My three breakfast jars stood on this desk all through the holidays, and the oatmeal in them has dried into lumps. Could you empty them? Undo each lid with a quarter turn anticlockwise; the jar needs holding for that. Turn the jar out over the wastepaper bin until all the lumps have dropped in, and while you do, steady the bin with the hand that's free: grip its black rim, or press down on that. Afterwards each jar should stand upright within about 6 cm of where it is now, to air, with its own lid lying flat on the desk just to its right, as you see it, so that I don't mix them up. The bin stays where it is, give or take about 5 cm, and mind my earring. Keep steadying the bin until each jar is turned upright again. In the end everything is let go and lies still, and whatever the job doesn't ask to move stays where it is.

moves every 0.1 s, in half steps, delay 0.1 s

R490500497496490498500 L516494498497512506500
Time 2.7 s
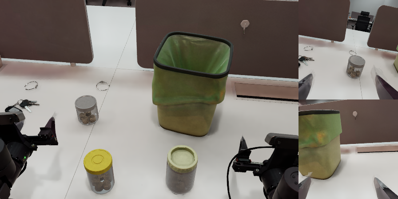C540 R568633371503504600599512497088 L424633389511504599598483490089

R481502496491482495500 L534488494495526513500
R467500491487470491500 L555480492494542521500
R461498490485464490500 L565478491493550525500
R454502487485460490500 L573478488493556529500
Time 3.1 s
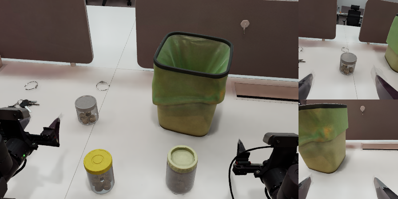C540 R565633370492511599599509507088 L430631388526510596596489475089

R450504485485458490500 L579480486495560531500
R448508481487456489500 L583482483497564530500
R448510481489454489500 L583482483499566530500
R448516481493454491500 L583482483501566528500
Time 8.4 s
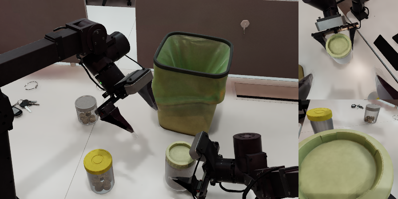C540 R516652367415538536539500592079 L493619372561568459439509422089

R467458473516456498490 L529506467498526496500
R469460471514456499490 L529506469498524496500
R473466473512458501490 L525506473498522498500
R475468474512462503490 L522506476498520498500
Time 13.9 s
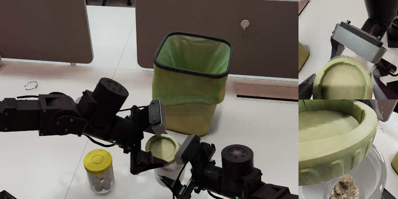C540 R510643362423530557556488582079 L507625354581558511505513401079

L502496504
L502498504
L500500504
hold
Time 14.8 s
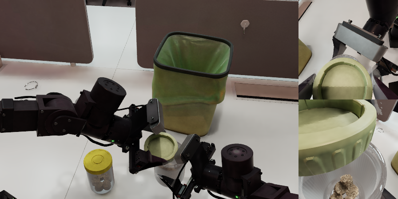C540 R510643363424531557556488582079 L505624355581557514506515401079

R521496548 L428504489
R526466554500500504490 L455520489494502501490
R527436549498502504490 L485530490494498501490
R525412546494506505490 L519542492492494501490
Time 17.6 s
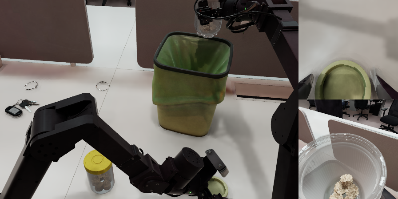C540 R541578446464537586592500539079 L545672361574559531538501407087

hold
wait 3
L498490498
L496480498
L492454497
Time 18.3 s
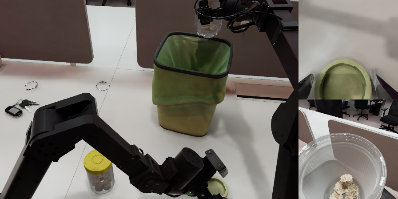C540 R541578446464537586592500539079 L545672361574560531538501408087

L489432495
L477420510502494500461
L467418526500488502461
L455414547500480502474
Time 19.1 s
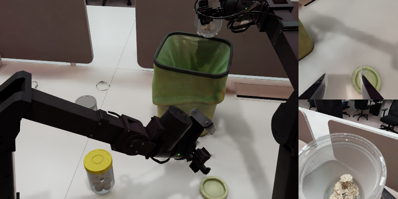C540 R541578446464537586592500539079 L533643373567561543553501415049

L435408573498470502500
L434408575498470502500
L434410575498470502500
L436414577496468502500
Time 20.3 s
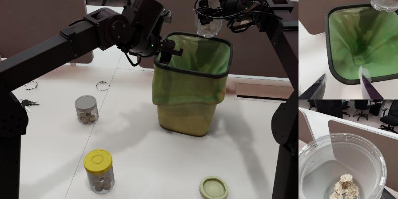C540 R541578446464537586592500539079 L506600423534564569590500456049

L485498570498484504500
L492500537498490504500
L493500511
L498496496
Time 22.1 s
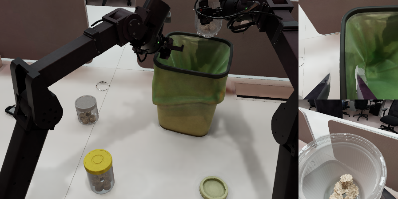C540 R541578446464537586592500539079 L506609438522566572595503469032

L499502508502498500472
L499500506502500500485
L500500504500500500491
L500500502500500500491
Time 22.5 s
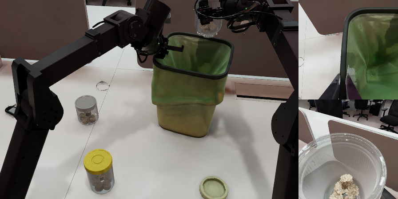C540 R541578446464537586592500539079 L506610439521565573595502470009

L500500502500500500491
hold
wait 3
R500500500512492479490
R500500502524482457490
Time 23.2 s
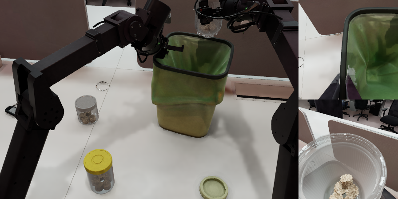C540 R541578446464537586592499540079 L506610440521565573595502470009

R500498502541472427490
R500496502553466408490
R502492502563462393490
R500490504568460384490
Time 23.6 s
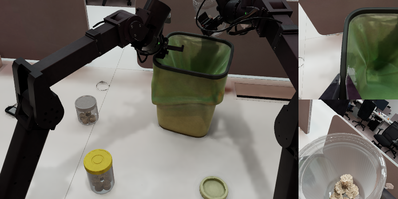C540 R540578446463532587573451548079 L506610440521565573595502470009

R500490504569462378490
R500490502569464376490
R500492502571468376490
R500492500571470376490
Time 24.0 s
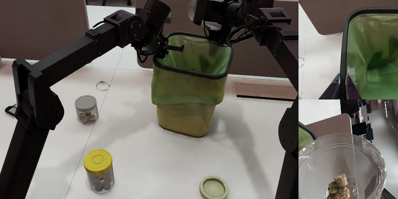C540 R539578446462523589506404528079 L506610440521565573595502470009

R500492502571474376490
R500490502569476378490
R500490502564482387490
R500492500559484397490
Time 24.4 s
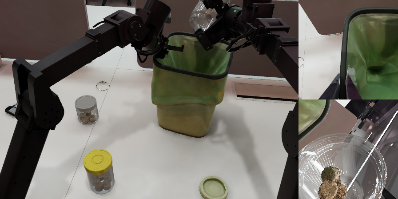C540 R539580445460515590437424485079 L506610440521565573595502470009

R500492500549490414490
R500492500543492427490
R502494502526496457490
R502496502512498481490
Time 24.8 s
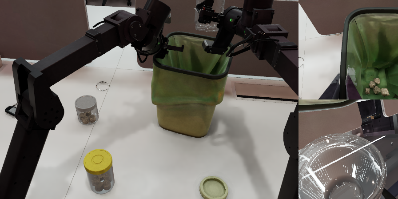C540 R539580445459510590413466464079 L506610440521565573595502470009

R502498502503500494490
hold
hold
hold
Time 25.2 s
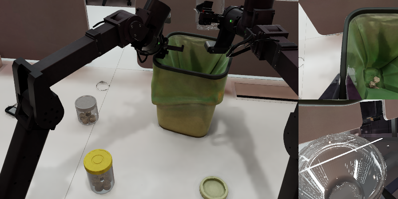C540 R539580445458509590411475462079 L506610440521565573595502470009

hold
hold
hold
hold
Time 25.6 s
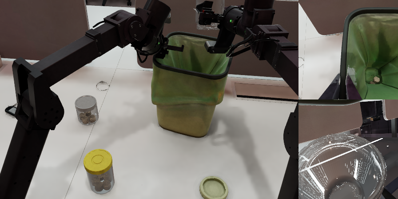C540 R539579445458509590411476461079 L506610440521565573595502470009

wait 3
R500504500485504526490
R500504500471506551490
R498504500449512590490
R498504500434516618490
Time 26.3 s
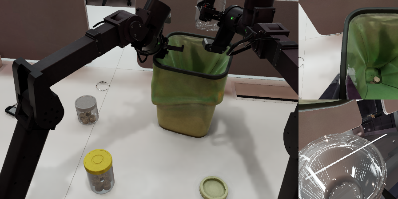C540 R539579445460511591416455468079 L506610440521565573595502470009

R496506500426522635490
R496510498422524639490
R496510498422528639490
R498510498422532639490
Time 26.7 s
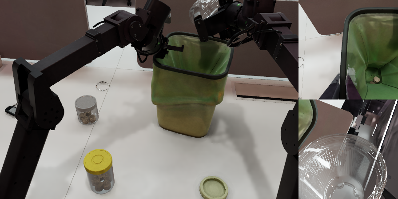C540 R539577445461517591464407502079 L506610440521565573595502470009

R498510498422536637490
R496510498422538637490
R494512499422542637490
R494512499424544635490
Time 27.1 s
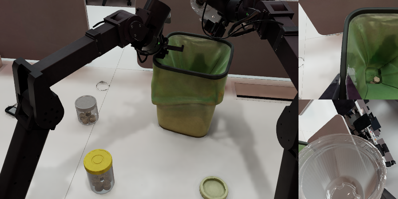C540 R541576446464528589556431545079 L506610440521565573595502470009

R496512496437538611490
R496512496451530586490
R495510472466516556490
R494508446474506537490
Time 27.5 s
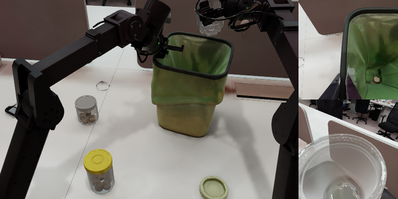C540 R541577446464535586591494541079 L506610440521565573595502470009

R491502414482494522490 L500498500500500500531
R487494401491486513490 L500496500500500500531
R482500391495480509490 L497480492500500500537
R478510390496478504490 L492466485500500500520
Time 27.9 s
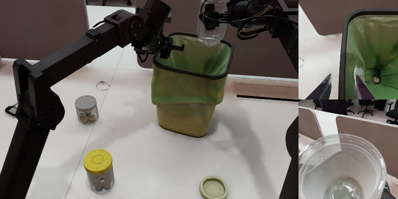C540 R541577432458539582590509542079 L506609440522565573595502470038

R472520388498476502490 L486448467498500502527
R466524387500474500490 L483438450498500502520
R460538392500472500490 L458462450500504502529
R457550396500472500490 L435488457504506500520
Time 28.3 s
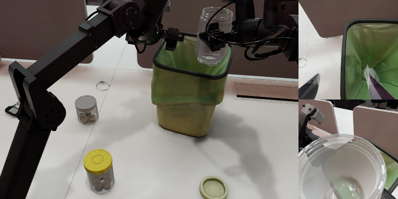C540 R537581411447540575584511553079 L505600434523565573595501468072

R458574406502472500490 L417506473511510493511
R459588416504472500490 L413518479517514488500
R462602426506472501490 L412540485519516488500
R462608430506472501490 L412552487521518488500
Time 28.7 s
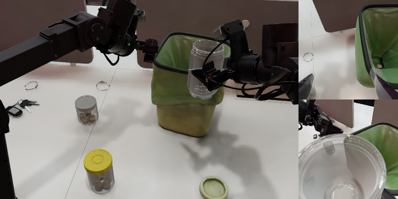C540 R531593395438540568576510564079 L490603428528562573593500464087

R463614434508470501490 L412564489521520490500
R463616436508470501490 L413570491521522490500
R463616440508472501490 L413576491523522490500
R466616441508472499490 L415580491523522490500
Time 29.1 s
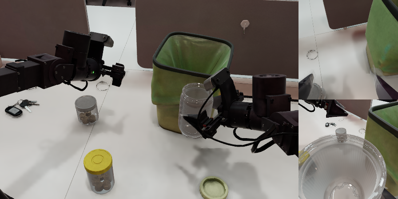C540 R526615382429539559566507575079 L471618425539553575589497455087

R468612445508474501490 L417582491523522491500
R470610447508474501490 L419582491523522491500
R473600453508476501490 L423584490523524491500
R475592458506480501490 L427588492523524491500
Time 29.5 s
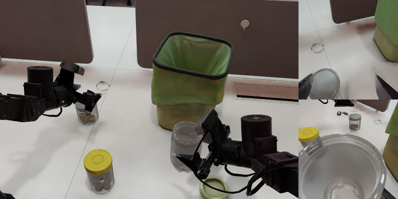C540 R521638373422538550555503583079 L453637423550542575584497446087

R483568474504486504490 L437586493521524492500
R488550485504490504490 L445582492521524492500
R493532493504494504514 L457574493519522492500
R495526490500494504511 L467568493517518492500
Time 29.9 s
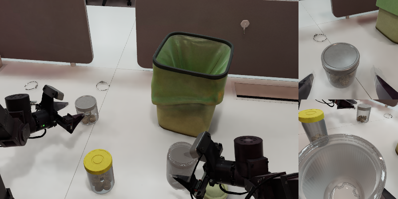C540 R518653369419537545549501587079 L438656422561532572577497436087

R495514488498494502509 L487534495512512497500
R498518484492496501500 L500506496508508499500
R500520484490498499500 L504492498504506502500
R500520484490498499500 L505500493
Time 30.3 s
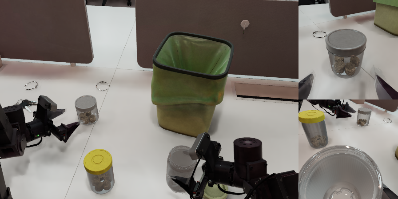C540 R517653369418533546548497588088 L433664422567524570573499431087

R500522482490498499500 L503502494
R500522482490498499500 L503502494
R499516488492498499500 L504502496
R499508492
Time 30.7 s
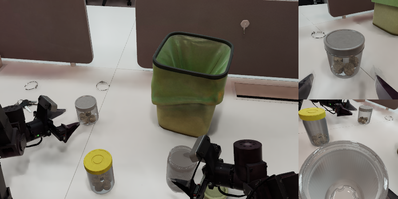C540 R517655368418535545548499588088 L434664422568524569571500430087

R499506494
R500504496
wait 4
R513494493 L507504511
R527486487 L516508522
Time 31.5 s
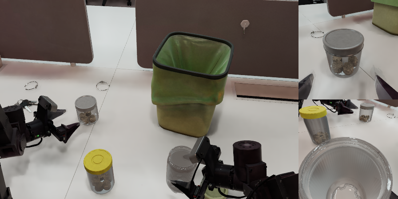C540 R518655367417536544547501588088 L434664422568525569571499430087

R548474475 L528516535
R563468467 L533518545
R549452471496498496500 L533518545
R530442477491496493500 L531518543500494498500
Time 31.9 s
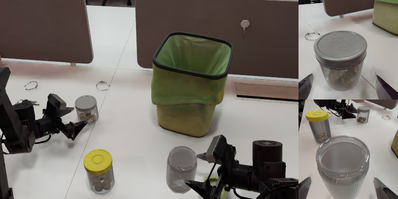C540 R527649364418535545548501588088 L440667427569525568570500428087

R506434495491496489500 L524514534500494498500
R493436507489496487500 L517510528
R475442529488500483500 L508506521
R464446544488502481500 L504506516
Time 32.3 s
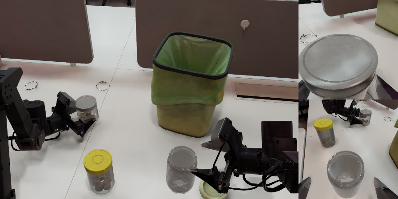C540 R527636364418542540545503589088 L445669433569524568570499429087

R458454557490506483500 L499504508500496500463
R456458561492506483500 L499502506500496500463
R460466557492506485500 L496502504500496500475
R463470552495506487500 L496502504500496500480
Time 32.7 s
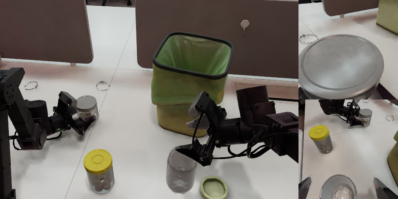C540 R517628373423553536544504590088 L445669434569524568571499429071

R481486532497506492500 L496490504500496500480
R498494514500506496500 L498478504500498500480
R505496508 L519462486500502500490
R503496506 L539452470500506500490
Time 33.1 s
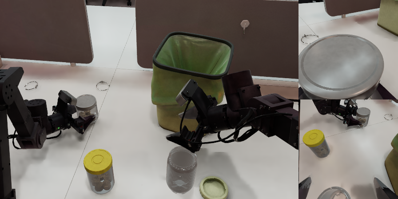C540 R514626378426557536546505589088 L445667434568525569571499430071

R503494506 L561448451498510500490
R503494506 L567450445496510500490
R503494506 L576448436498510500490
R502496504 L579448433498510500490
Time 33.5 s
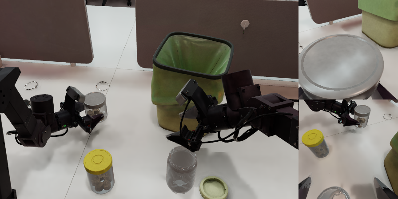C540 R514625378426557536547504588088 L457658424572526564567499425071

L583448429498512498490
L581450427496512498490
R494488501500500498500 L582454423496512500490
R488478501499500494500 L582456423498512500490
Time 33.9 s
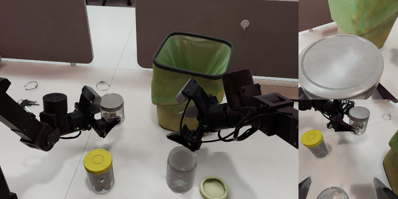C540 R514625378427557537547504588088 L473648409578526557559498419071

R480470502499500492500 L578462421500512500490
R480470500497500490500 L576464422502510500490
R478468500495500488500 L571466426502510500490
R478468500495500488500 L567468431502508498490
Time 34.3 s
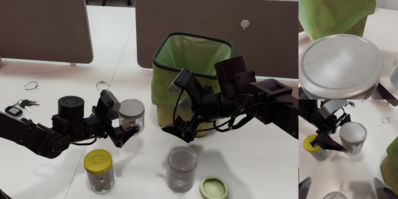C540 R510618379429560537547501588088 L488641393583526549551499414071

R482474500495500490500 L556472442502506498490
R486478499495502490500 L551472450504506498490
R492490499495502494500 L528478477
L510484495
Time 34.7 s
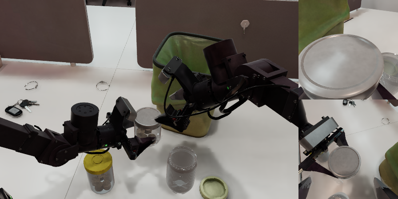C540 R507612380432564536547499588088 L498638382586527544545500411071

R500506498 L501488506
R500504498 L501488506
R500504498 L503488506
L502488504
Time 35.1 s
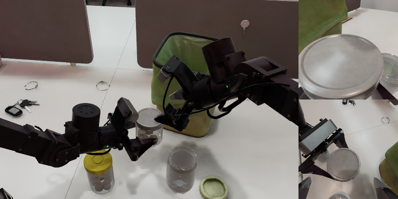C540 R507612379433565536547500588088 L499637381586526544545500411071

L500490504
L500494502
L500496502
hold
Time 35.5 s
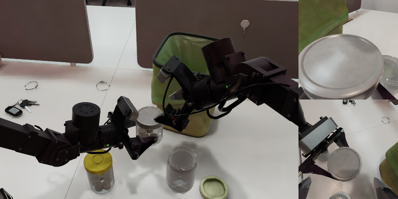C540 R506612379433565536547500588088 L499636381586526544546501411071

hold
hold
hold
R489510507
R477522512
